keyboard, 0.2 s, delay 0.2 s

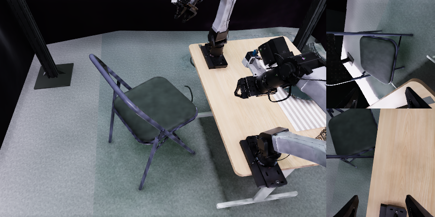R 291 573 551, -23 86 45, 96 11 27, 70. L 91 619 1139, -52 79 -33, 60 61 52, 70. Camera 761, 0 77 64, 100 0 0

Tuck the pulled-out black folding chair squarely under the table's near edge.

R> a23 f6 w1 i1 q5 j1 x1 L> a25 f8 s10 k1 q6 j3 x1
